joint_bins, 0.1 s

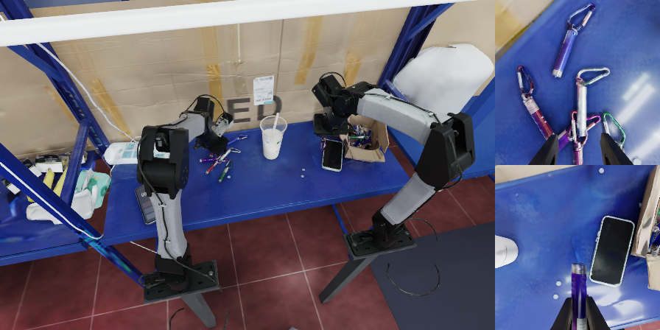R joints 21 87 76 -58 14 32, 335 -218 163, 40 -9 -91, -23 -97 0, 13. L joints -18 114 83 -36 12 25, 429 135 63, 30 -31 -90, -72 -70 0, 41. Camera -248 159 815, 61 -12 -79, -19 -98 -1

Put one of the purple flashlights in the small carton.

123 129 128 129 128 127 0 128 128 128 128 128 128 112
